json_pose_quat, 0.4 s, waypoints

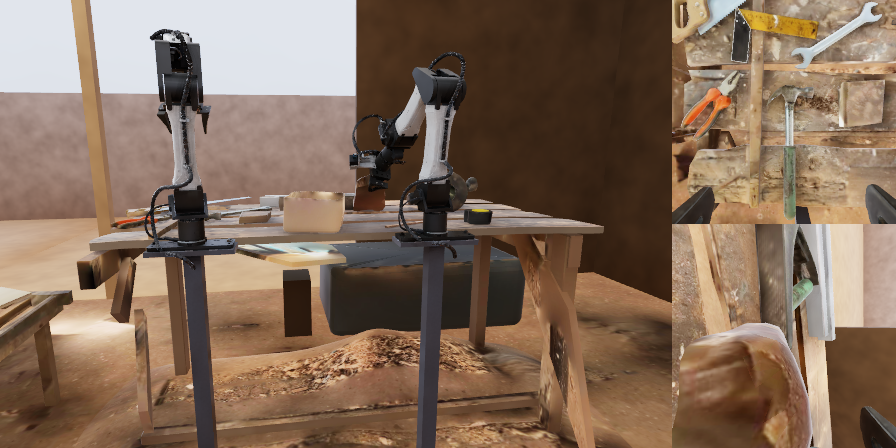R 406 -227 134, 79 25 -56, 59 -10 80, 94. L 278 360 296, 46 1 -89, 1 -100 0, 94. Camera -1000 87 237, 97 -13 -19, -13 -99 -1
{"right": {"position": [0.406, -0.227, 0.134], "rotation": [0.222, 0.616, 0.632, 0.414], "gripper": 0.094}, "left": {"position": [0.278, 0.360, 0.296], "rotation": [0.003, -0.972, -0.005, -0.237], "gripper": 0.094}}

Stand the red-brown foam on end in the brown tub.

{"right": {"position": [0.403, -0.227, 0.129], "rotation": [0.220, 0.619, 0.631, 0.413], "gripper": 0.089}}
